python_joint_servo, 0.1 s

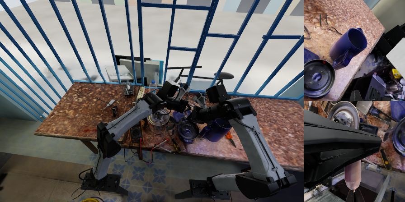R joints 18 83 104 -84 -24 24, 261 -152 330, 26 51 -82, 6 -86 -51, 4. L joints -47 118 126 -41 28 -24, 324 -161 336, 16 -86 -48, -69 -44 57, 0. Camera -83 30 858, 65 2 -76, 6 -100 2
right.servo_j([0.317, 1.449, 1.809, -1.473, -0.416, 0.425])
right.gripper.move(0.004)
left.servo_j([-0.826, 2.058, 2.195, -0.716, 0.491, -0.424])
left.gripper.move(0.000)

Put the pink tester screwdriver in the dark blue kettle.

right.servo_j([0.320, 1.442, 1.808, -1.453, -0.418, 0.428])
right.gripper.move(0.001)
left.servo_j([-0.819, 1.980, 1.973, -0.567, 0.482, -0.428])
